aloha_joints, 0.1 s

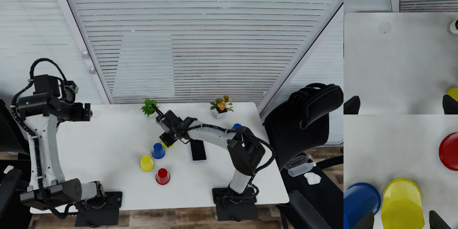R joints 48 101 69 -33 2 4, 279 -7 75, 30 29 -91, 69 -72 0, 65. L joints 13 77 99 -85 7 12, 273 353 309, 48 -1 -88, -1 -100 1, 94. Camera -151 8 926, 56 -4 -83, -4 -100 2
[0.233, 1.336, 1.731, -1.477, 0.126, 0.206, 1.00, 0.842, 1.764, 1.210, -0.584, 0.032, 0.071, 0.69]

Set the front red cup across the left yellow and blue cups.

[0.233, 1.336, 1.731, -1.477, 0.126, 0.206, 1.00, 0.863, 1.655, 1.352, -0.849, -0.007, -0.022, 0.81]
